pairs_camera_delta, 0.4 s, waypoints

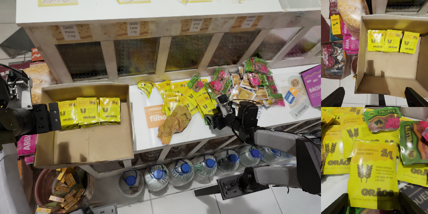R 246 25 900, -48 -31 82, 84 -44 33, 75. L -327 30 513, -21 -2 98, 97 -15 21, 92. Camera 815, 11 -45 -89

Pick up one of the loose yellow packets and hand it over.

R: position x=+0 y=-20 z=-25 rotation rx=+4.6 ry=-0.6 rz=-0.2 grip=-4
